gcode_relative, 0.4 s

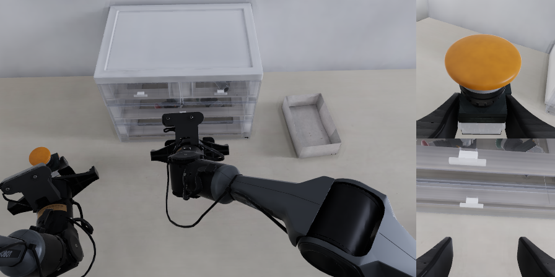R 412 62 78, 71 1 -71, 4 -100 3, 55. L 331 340 130, 88 36 -31, 40 -91 8, 36. Camera 12 32 697, 56 -1 -83, -2 -100 0

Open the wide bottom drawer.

T1 G91 G1 X7.1 Y8.6 Z-2.9 A0.9 B-1.5 C-0.7 S54.5
T2 G91 G1 X0.0 Y0.0 Z0.0 A0.0 B0.0 C0.0 S29.1
